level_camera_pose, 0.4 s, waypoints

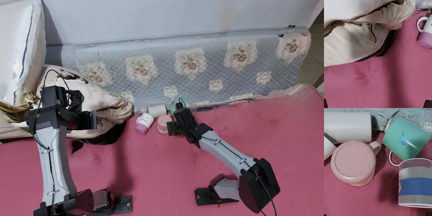R 62 767 434, -20 75 63, 97 4 26, 92. L -329 598 352, -2 89 46, 100 -1 8, 92. Camera 952, -2 82 57, 100 3 0
R516692358480575563597504526092 L418650338498589546600499508092

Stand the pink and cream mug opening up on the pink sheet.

R507699360477569568596507526092
